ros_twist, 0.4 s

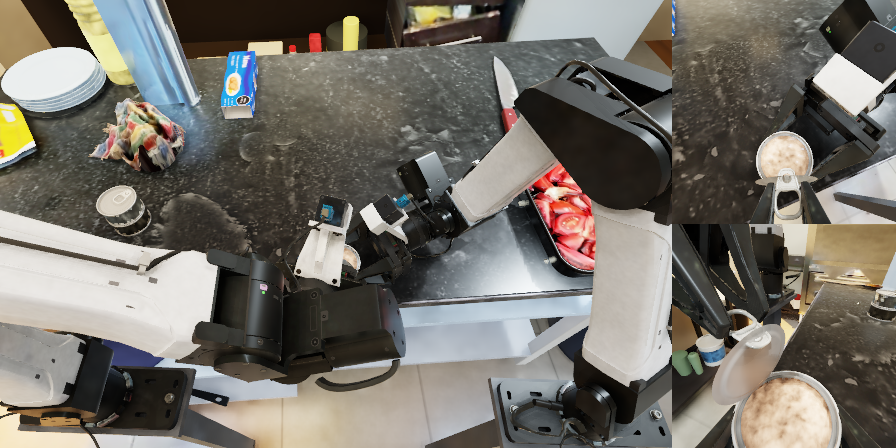R 194 1 51, -44 89 -13, 89 45 3, 64. L 154 13 118, 78 -19 -60, -25 -97 -2, 20. Camera -80 -1 562, 56 3 -83, 3 -100 -1

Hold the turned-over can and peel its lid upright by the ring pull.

right_twist: {linear: {x: -0.006, y: 0.000, z: -0.003}, angular: {x: -0.03, y: 0.03, z: 0.01}}
right_gripper: {position: 0.023}
left_twist: {linear: {x: -0.076, y: 0.029, z: -0.068}, angular: {x: -0.14, y: -0.31, z: -0.06}}
left_gripper: {position: 0.000}
